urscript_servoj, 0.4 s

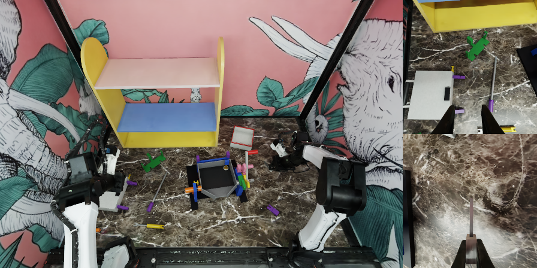R joints -10 106 67 -40 -27 -16, 369 -296 45, 23 40 -89, 19 -91 -36, 10. L joints 19 51 56 -58 16 20, 238 335 222, 64 -7 -77, -11 -99 1, 30. Camera -112 36 878, 64 0 -77, -1 -100 0
servoj([-0.1809, 1.8447, 1.1695, -0.6973, -0.4650, -0.2780]) # right
rq_move(227) # right
servoj([0.3365, 0.8818, 0.9739, -1.0137, 0.2767, 0.3493]) # left
rq_move(171) # left

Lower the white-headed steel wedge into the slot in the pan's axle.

servoj([-0.2037, 1.8145, 1.2442, -0.9454, -0.6069, 0.0013]) # right
rq_move(255) # right
rq_move(172) # left
